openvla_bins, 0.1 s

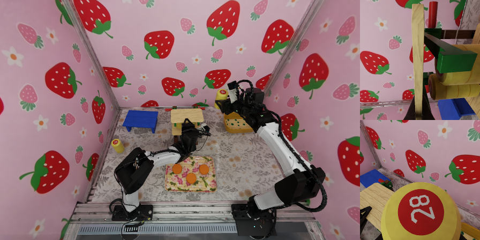R 215 -105 760, -50 -41 76, 84 -43 33, 56. L 40 4 842, -6 -71 70, 1 70 71, 6. Camera 893, 0 -64 -77

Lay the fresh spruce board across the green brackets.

128 128 128 128 128 128 122 128 127 129 128 128 128 10
